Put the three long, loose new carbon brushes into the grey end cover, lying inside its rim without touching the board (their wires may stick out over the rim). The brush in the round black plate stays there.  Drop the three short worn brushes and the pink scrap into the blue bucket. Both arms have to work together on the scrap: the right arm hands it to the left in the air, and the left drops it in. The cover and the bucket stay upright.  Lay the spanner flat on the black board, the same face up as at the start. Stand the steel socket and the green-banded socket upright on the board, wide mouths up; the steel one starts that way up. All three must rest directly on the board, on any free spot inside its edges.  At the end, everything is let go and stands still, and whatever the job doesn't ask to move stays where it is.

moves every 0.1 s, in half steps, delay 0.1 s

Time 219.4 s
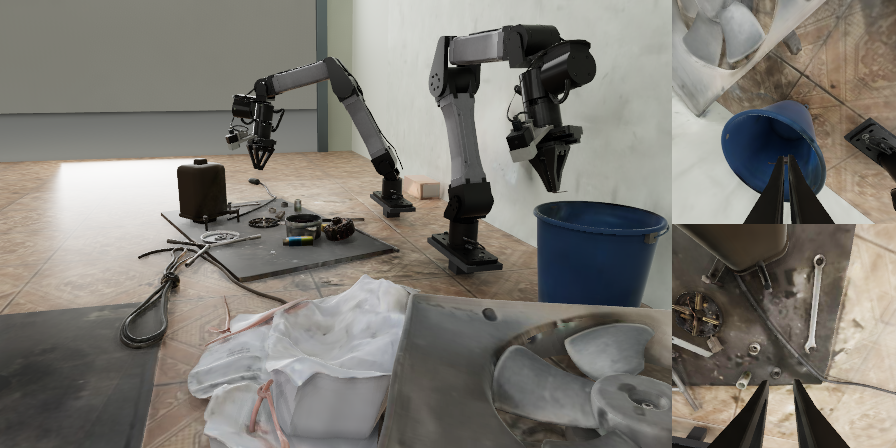C516 R437567663486599492450500587028 L592543464514595473430529565006

L544500483490494497500
L551500481490492497500
L538498475488496497500
L531494469486498496500
L530490467485498496500
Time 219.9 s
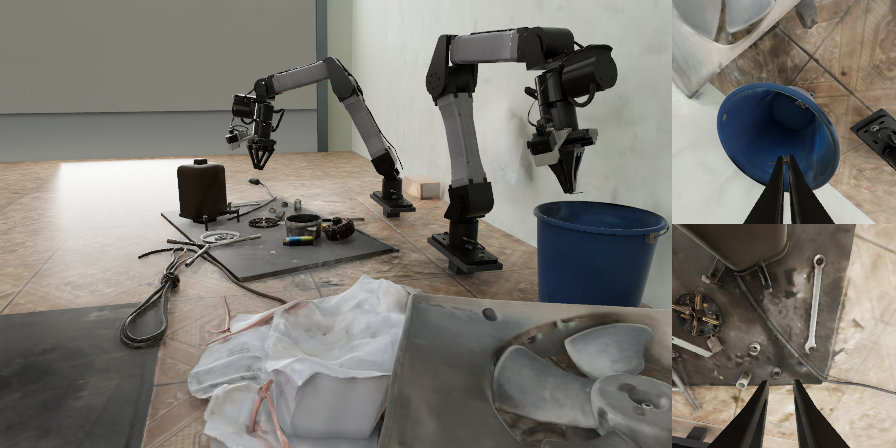C516 R437567663486599492450500587028 L600544467516596477425527560006

L534490468485496496500
L534490466485498496500
L530490465483498493500
L528490464483498493500
L528490464483498493500
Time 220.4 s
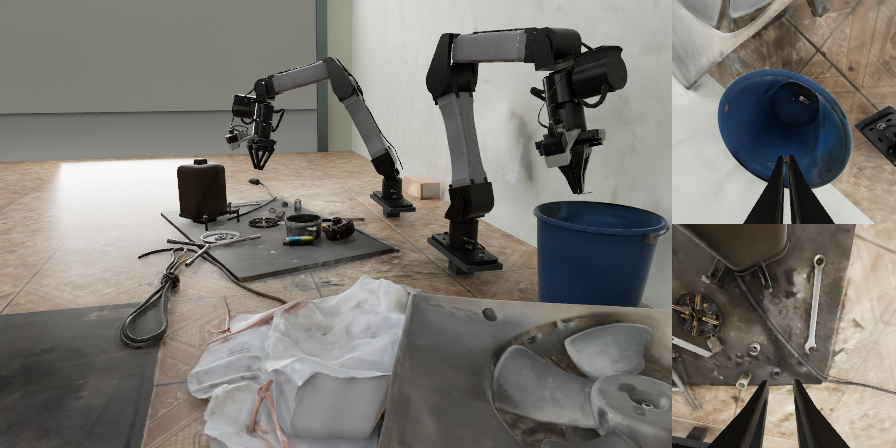C516 R437567663486599492450500587028 L604544468518596478423527557006

L530490467485498494500
L526490466485500494500
L522488465485502494500
L516488463485502494500
L516488465485502494500
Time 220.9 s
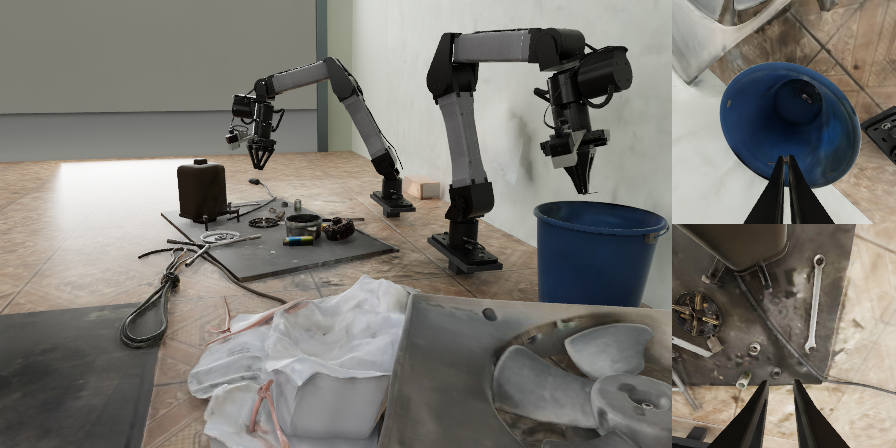C516 R437567663486599492450500587028 L607544468518596479421527555006

L514490464485502494500
L514490464485502496500
L514490464485502496500
L514490464485502494500
L514490464485502494500
L514490464485502494500
L514490464485502494500
L514490464485502494500
L513490468485502496500
L509492475488502497500
